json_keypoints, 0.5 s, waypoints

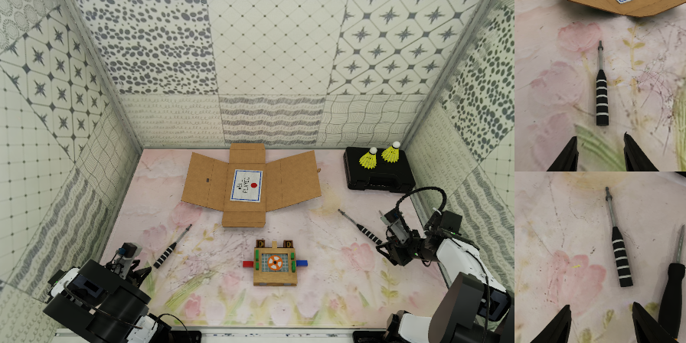R 260 -345 83, 47 35 -81, 53 -85 -6, 57. L 192 398 71, 68 -40 -62, -50 -86 0, 42. Camera -109 49 882, 64 1 -77, 0 -100 0
{"right": {"points": [202.8, -387.5, 180.2, 239.5, -313.0, 85.5, 279.9, -377.9, 81.0]}, "left": {"points": [110.4, 445.6, 144.9, 176.3, 370.8, 71.1, 207.6, 424.6, 70.9]}}

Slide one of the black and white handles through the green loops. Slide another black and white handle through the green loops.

{"right": {"points": [211.6, -437.1, 164.3, 251.9, -353.9, 78.9, 300.9, -412.2, 79.1]}, "left": {"points": [110.4, 445.6, 144.9, 176.2, 370.7, 71.2, 207.8, 424.7, 71.0]}}
